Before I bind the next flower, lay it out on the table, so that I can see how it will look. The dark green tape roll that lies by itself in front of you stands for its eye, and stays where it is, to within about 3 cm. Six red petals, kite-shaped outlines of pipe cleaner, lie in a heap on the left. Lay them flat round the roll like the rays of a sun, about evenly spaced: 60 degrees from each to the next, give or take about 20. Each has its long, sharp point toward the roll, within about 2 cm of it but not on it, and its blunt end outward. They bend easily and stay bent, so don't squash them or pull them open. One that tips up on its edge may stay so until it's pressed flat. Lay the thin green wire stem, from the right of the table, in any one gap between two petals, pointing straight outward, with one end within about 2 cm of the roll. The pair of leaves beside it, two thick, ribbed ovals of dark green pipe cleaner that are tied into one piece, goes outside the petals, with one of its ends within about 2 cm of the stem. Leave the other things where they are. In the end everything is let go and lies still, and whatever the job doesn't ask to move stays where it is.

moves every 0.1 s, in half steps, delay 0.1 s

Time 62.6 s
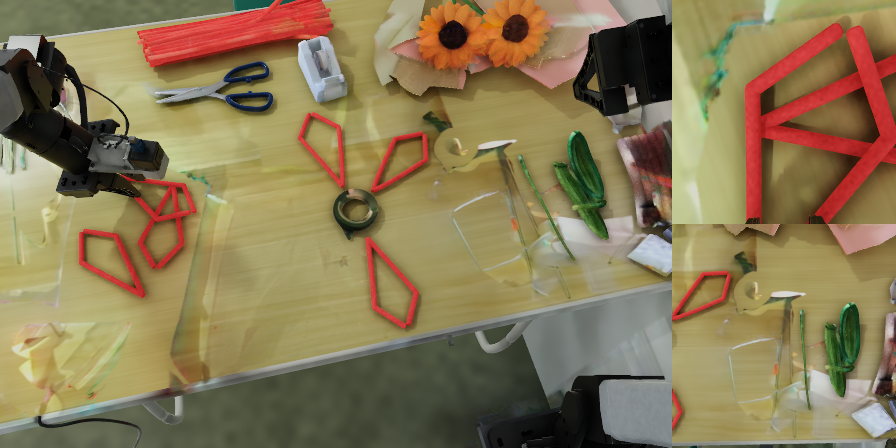C563 R571600340490589545597499524092 L436673350546589504486512402023

L497510495
L497510495
L497510495
L497510495
L497510495
L497510495
L497488500503500503500
L496466505507500504500
L492438504512500504500
L486410504516500503500
L469372490516500503500
L454336478516500500500
L459344493521502499500
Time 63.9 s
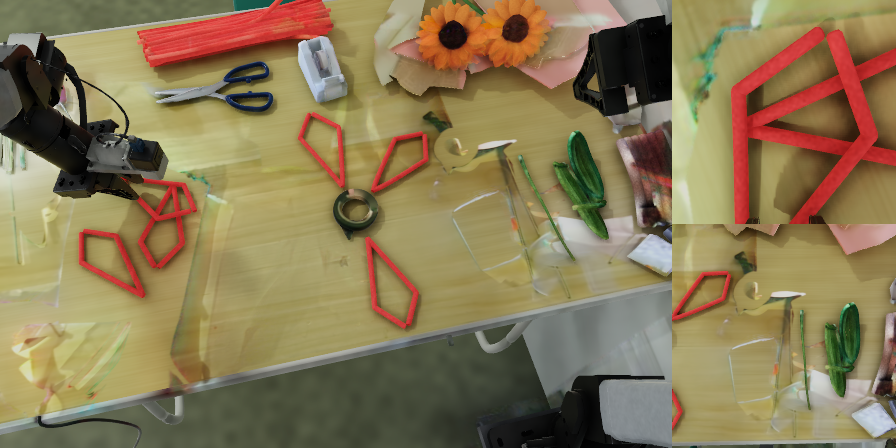C563 R571600340490589545597499524092 L435670347545589500485508401023

L450344498527500499500
L453352485520502498500
L464378484517502498500
L474402500524502499500
L488426498520502498500
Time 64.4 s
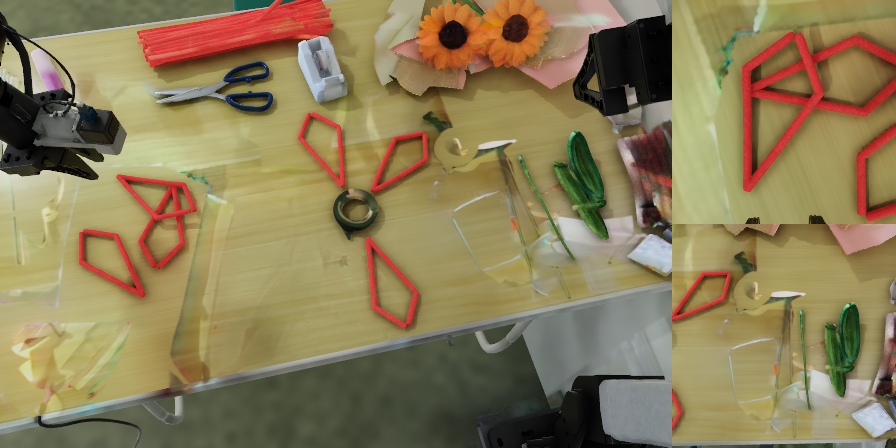C563 R571600340490589545597499524092 L428653345545589502486510402023

L493432496517502498500
L493432496517502498500
L493432496517500498500
L493434496515500497500
L497446497513500497500
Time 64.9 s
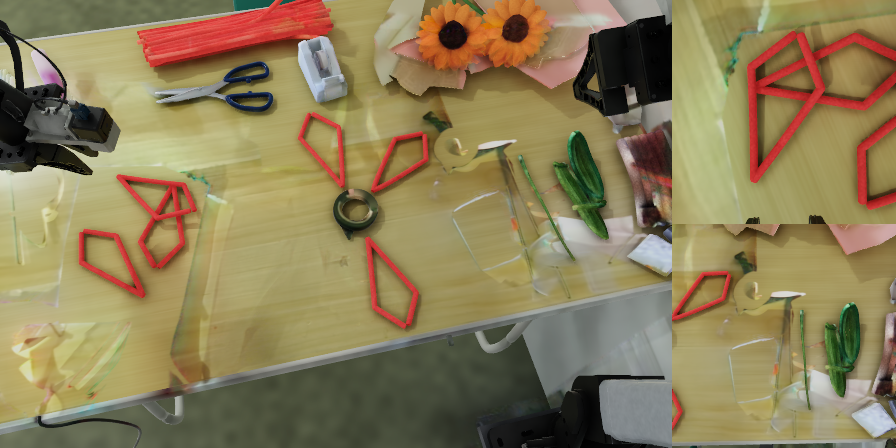C563 R571600340490589545597499524092 L427650345545589505485513402023

L500470500507500498500
L503492500
hold
hold
hold
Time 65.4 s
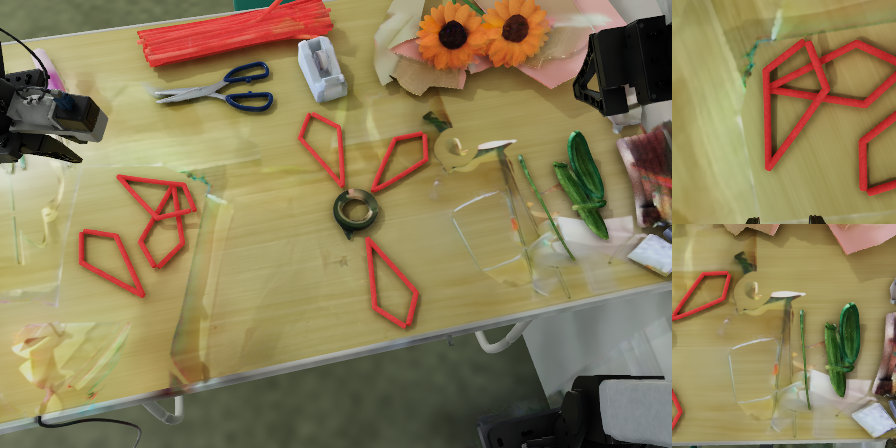C563 R571600340490589545597499524092 L427644345546588510485518403023

L509524502498500496500
L518544507495500493500
L528570510492500488500
L537588512489500486500
L538602508484500485500
L545618505480502484500
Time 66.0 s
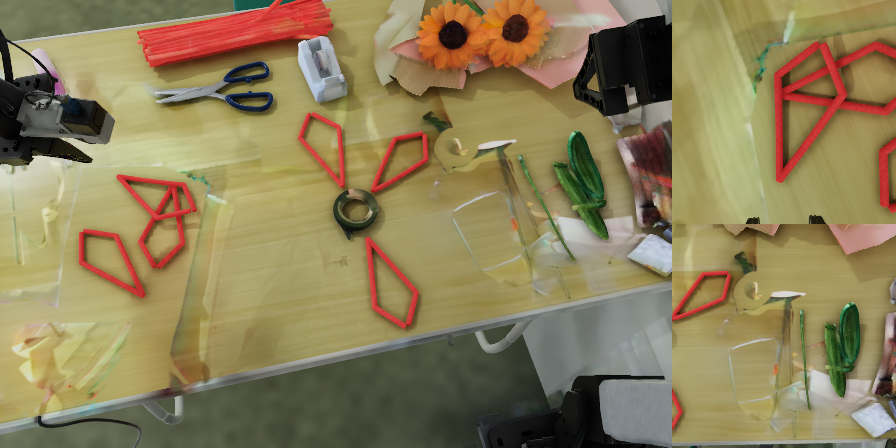C563 R571600340490589545597499524092 L429649348550586512485522404023

L546620504477500484500
L543608501479500485500
L541594500482498490500
L538580500485498493500
L535574498485498496500
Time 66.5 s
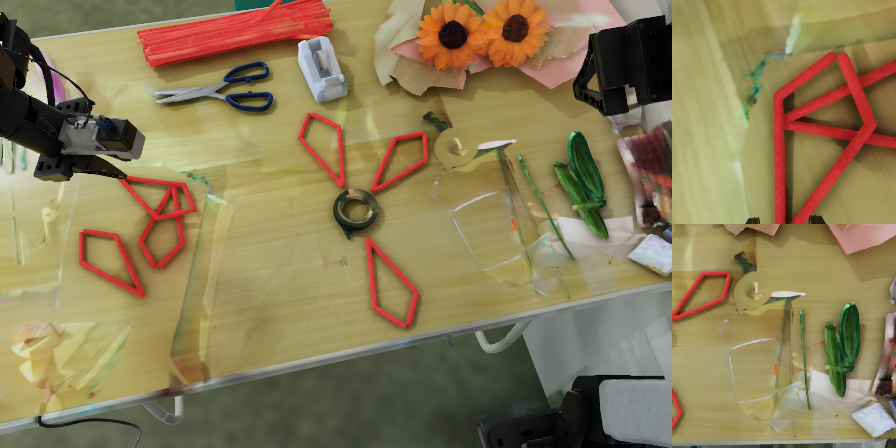C563 R571600340490589545597499524092 L435662351556583508485519403023

L531572494484498497500
L523568491484498497500
L519564492484498497500
L518562494484498497500
L520562498486498499500
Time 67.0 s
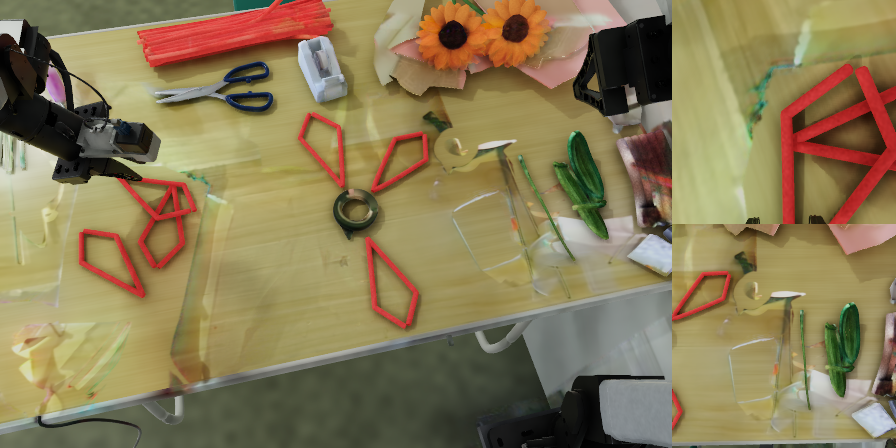C563 R571600340490589545597499524092 L438666352557582507486519403023

L522558502488498498500
L523552506490498500500
L519546505491498498500
L515542504493498499500
L510538503493498499500
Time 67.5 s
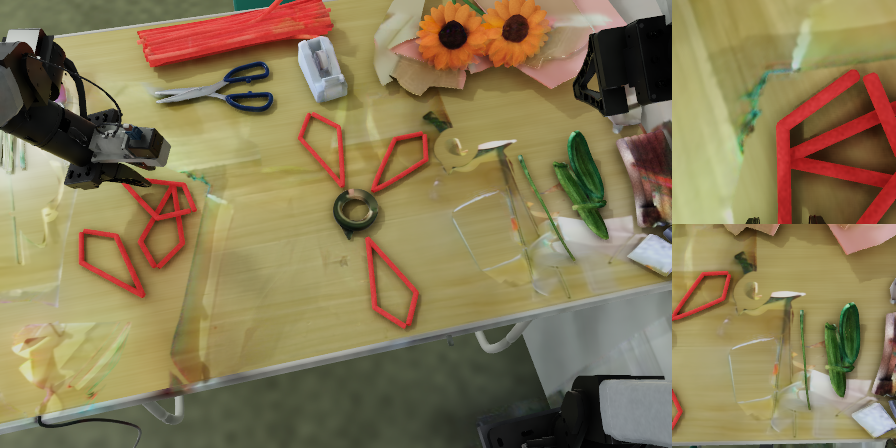C563 R571600340490589545597499524092 L440670352557582505486516402023

L510538500493500499500
L510538500493500499500
L510538500493500499500
L510534498493500499500
L506518499
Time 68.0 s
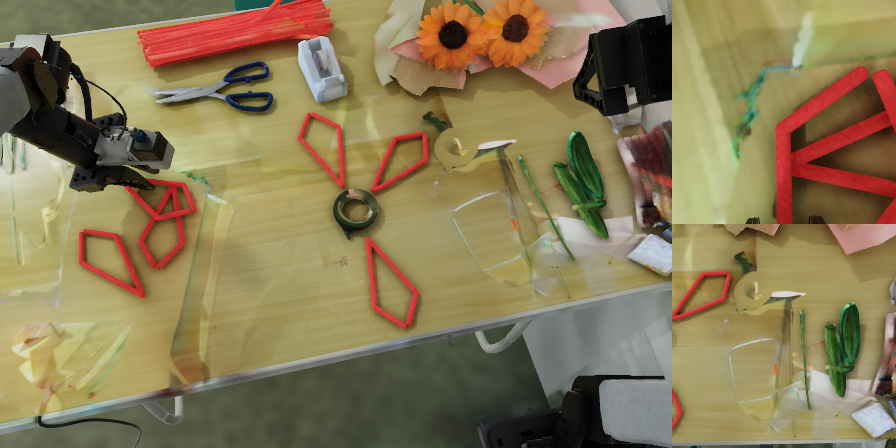C563 R571600340490589545597499524092 L441673352557582504486514402023

L502508501
L500508500
L500508500
L500508497
L500508497
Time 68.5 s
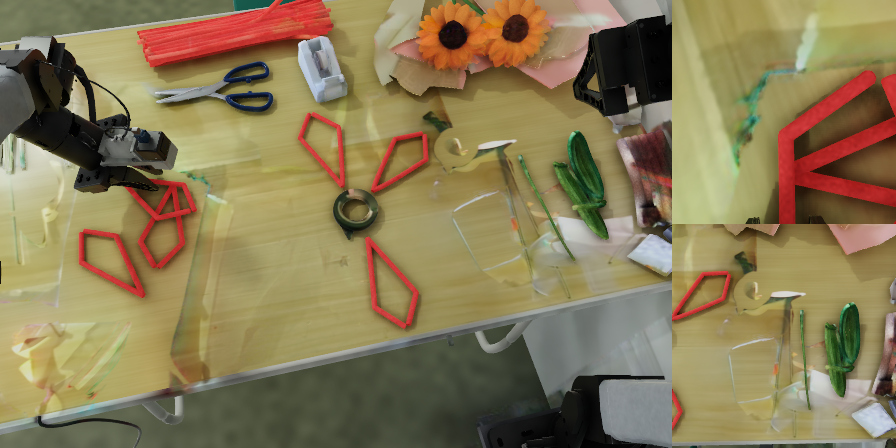C563 R571600340490589545597499524092 L441674353558581504487514402023

L498508496
L498508496
L498508496
L498508496
L498508496
L498506496
L498504496
L498504496497500503482
L498504496497500503482
L500502497499500502494
hold
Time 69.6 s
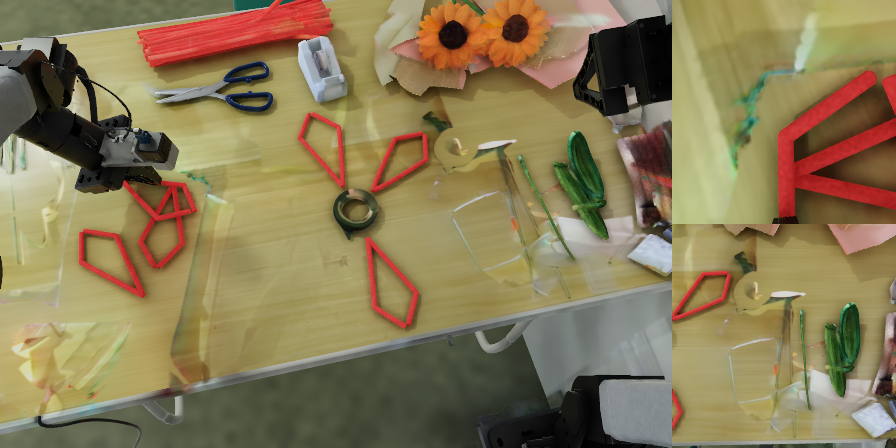C563 R571600340490589545597499524092 L442674353558582503486514402002

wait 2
L496482502503500503500
L496464505507500501500
L497436510514500501500
L497406516522500502500
L496408515522498502500
L499410514520498501500
L500420513518498497500
L502432510514500496500
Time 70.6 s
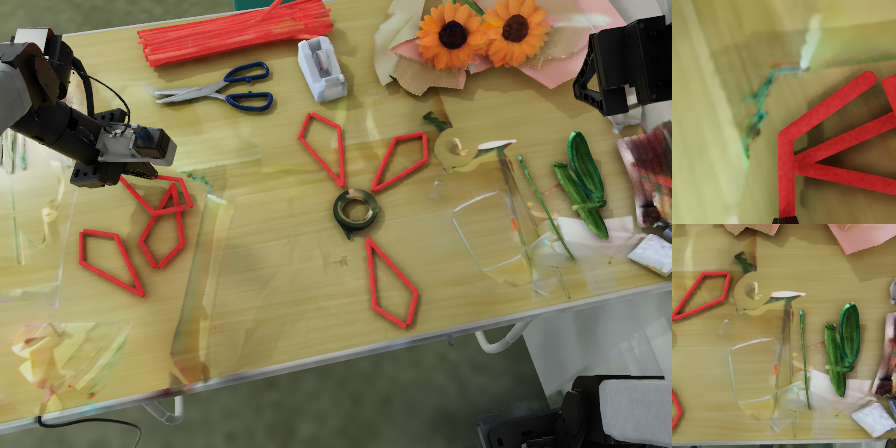C563 R571600340490589545597499524092 L441671353555583506486516402002

L502434510514500496500
L504434511514500496500
L504436511514500496500
L502446510512500495500
L502466507508500496500
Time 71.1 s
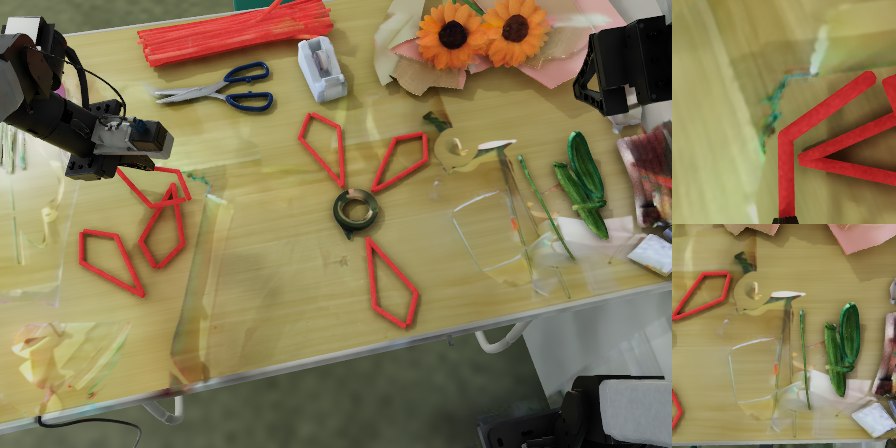C563 R571600340490589545597499524092 L441666355555583510486521403002

L505486504
hold
hold
hold
hold
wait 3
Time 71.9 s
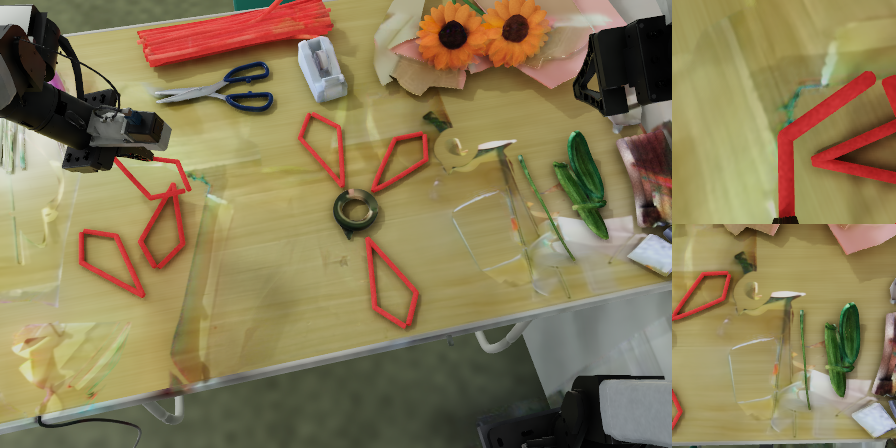C563 R571600340490589545597499524092 L441662355556582512486524404002

L500470503507500501500
L501438506516500500500
L527428502516496500500
L557430497511494499500
L577454488504492498500
L586486480494490498500
L580502478488488498500
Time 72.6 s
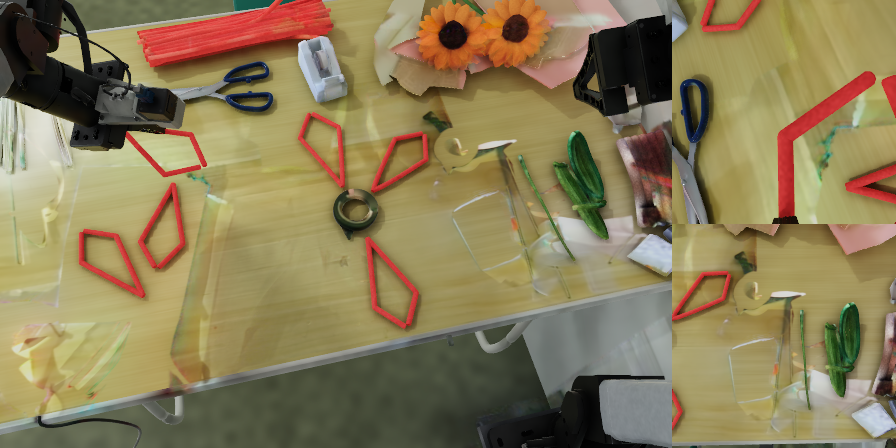C563 R571600340490589545597499524092 L451648357557579522487535407002

L575502478488484498500
L548504485492486501500
L550500484492486501500
L558500486492486501500
L567498485492484501500
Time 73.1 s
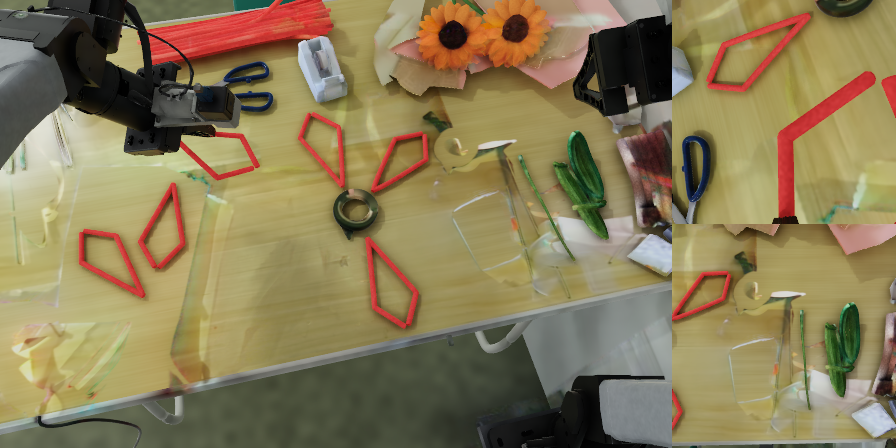C563 R571600340490589545597499524092 L466646354558578522492533406002

L554502485493488502500
L553504486493486502500
L556506489493484502500
L564508488493482502500
L550510486495486503500
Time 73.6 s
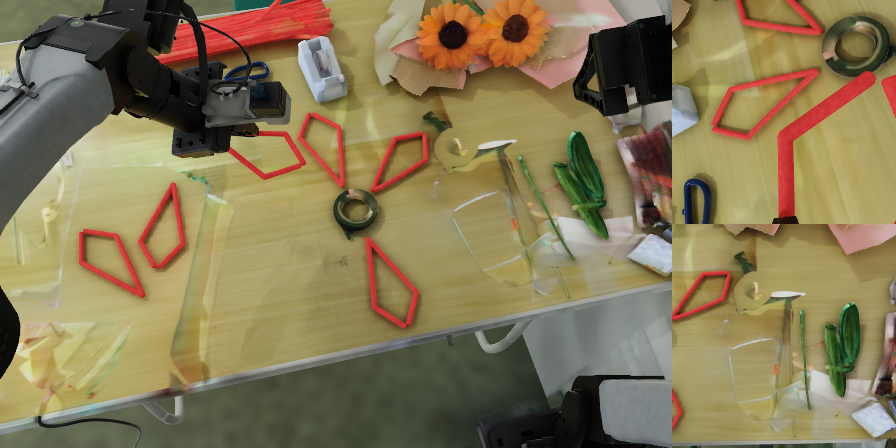C563 R571600340490589545597499524092 L481643353559577524497532405002

L551510485495486503500
L556512489495486503500
L564512491495484503500
L550512492495486503500
L555514499497486503500
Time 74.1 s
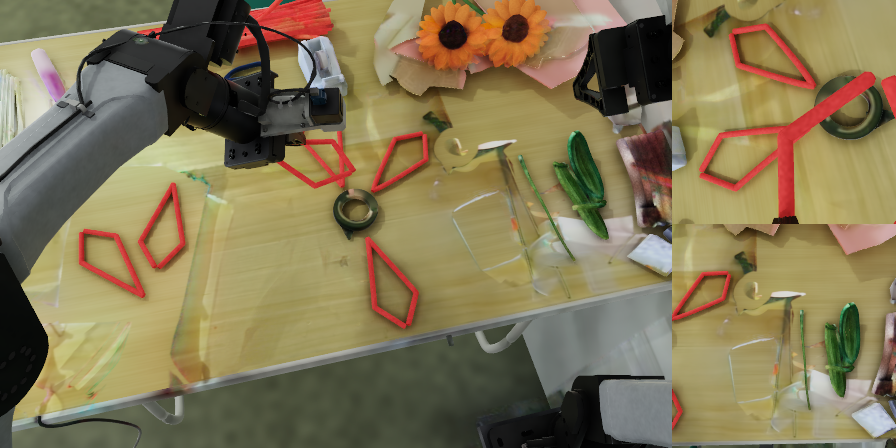C563 R571600340490589545597499524092 L496643349558578524501529404002

L560516505499484502500
L571522509499482502500
L555534506495486503500
L556550504493484505500
L562558507493484505500
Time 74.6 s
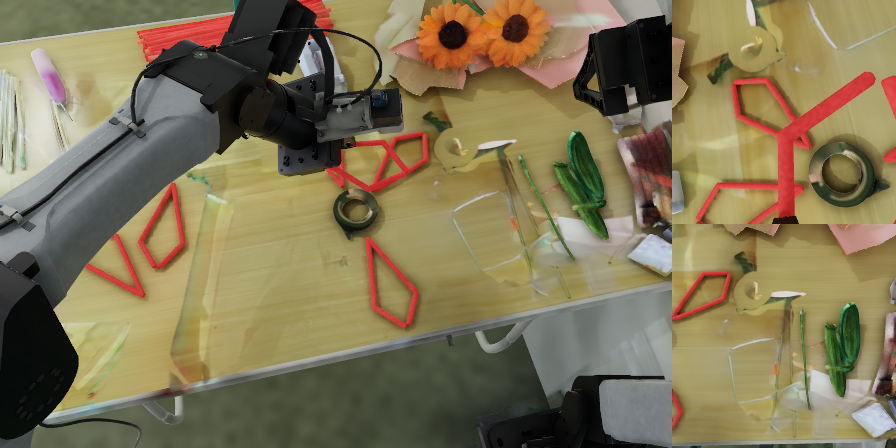C563 R571600340490589545597499524092 L510639346559576528506531405002

L571558509493482505500
L555552506495486506500
L555552506495486506500
L562550509496484505500
L572554510496482505500
